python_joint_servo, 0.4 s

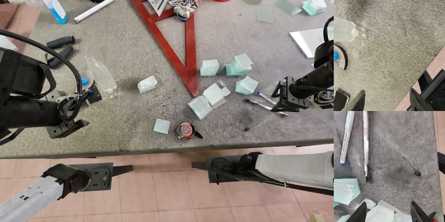R joints -30 89 73 -75 0 82, 228 -431 125, -1 1 -100, -93 37 1, 56. L joints -19 59 62 -75 0 45, 190 236 180, 30 -10 -95, -86 -46 -22, 56. Camera 45 -8 557, 36 -4 -93, -5 -100 2
right.servo_j([-0.530, 1.547, 1.268, -1.313, -0.001, 1.425])
right.gripper.move(0.056)
left.servo_j([-0.333, 1.031, 1.074, -1.308, -0.004, 0.780])
left.gripper.move(0.056)

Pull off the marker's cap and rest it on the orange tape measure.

right.servo_j([-0.701, 1.755, 1.521, -1.355, 0.006, 1.475])
right.gripper.move(0.044)
